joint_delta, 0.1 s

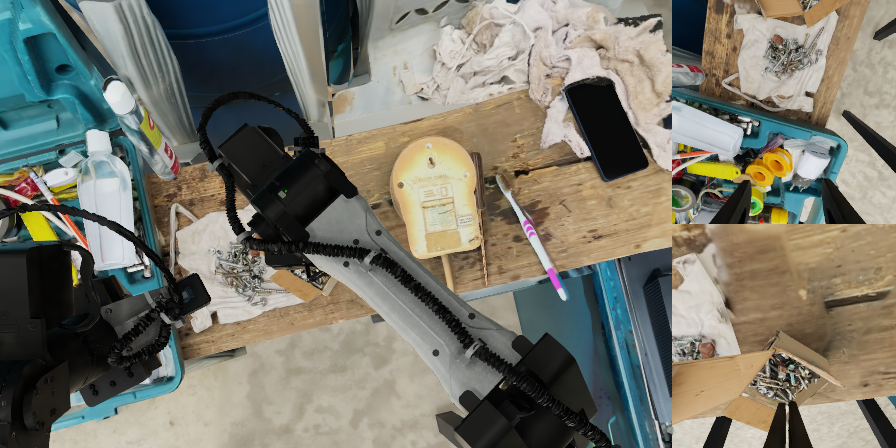R joints 32 127 112 -76 0 40, 363 -26 77, -1 -1 -100, -15 -99 1, 3. L joints -10 88 81 -69 7 64, 310 172 175, 22 -16 -96, -95 -27 -17, 50. Camera 245 -28 818, 19 -4 -98, -22 -98 0

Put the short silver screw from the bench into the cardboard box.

R502503500503499505497 L500500500500500500499
